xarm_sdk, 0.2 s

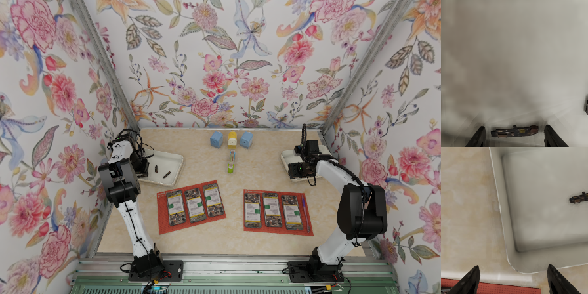R 400 -303 81, 38 0 -93, 6 -100 2, 62. L 422 468 16, 0 -1 -100, 3 -100 1, 58. Camera -113 67 913, 63 -1 -78, 0 -100 1
right.set_servo_cartesian([399.6, -303.3, 81.2, 178.5, -22.2, 4.3])
right.set_gripper_position(570)
left.set_servo_cartesian([422.4, 468.1, 15.8, 179.3, 0.2, 1.8])
left.set_gripper_position(532)

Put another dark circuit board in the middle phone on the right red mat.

right.set_servo_cartesian([422.3, -330.9, 82.6, 179.4, -19.2, 9.5])
right.set_gripper_position(577)
left.set_servo_cartesian([419.6, 467.3, 12.8, 179.3, 1.1, 1.9])
left.set_gripper_position(526)
